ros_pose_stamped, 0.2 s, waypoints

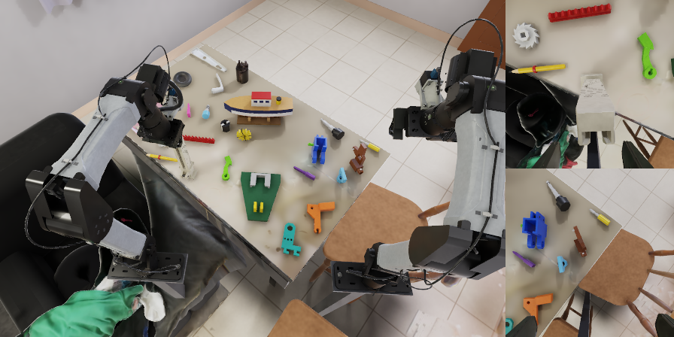R 276 -352 305, 45 0 -89, -1 -100 0, 92. L 292 254 205, 25 -7 -97, -23 -97 1, 49. Camera -189 0 857, 53 3 -85, 5 -100 -1
right_pose: {position: {x: 0.2759, y: -0.3517, z: 0.3055}, orientation: {x: 0.972, y: -0.004, z: 0.234, w: 0.001}}
right_gripper: {position: 0.0922}
left_pose: {position: {x: 0.2918, y: 0.2542, z: 0.2047}, orientation: {x: 0.985, y: -0.115, z: 0.128, w: 0.018}}
left_gripper: {position: 0.0487}

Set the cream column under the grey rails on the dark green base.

left_pose: {position: {x: 0.2950, y: 0.2516, z: 0.1943}, orientation: {x: 0.985, y: -0.108, z: 0.131, w: 0.015}}
left_gripper: {position: 0.0484}
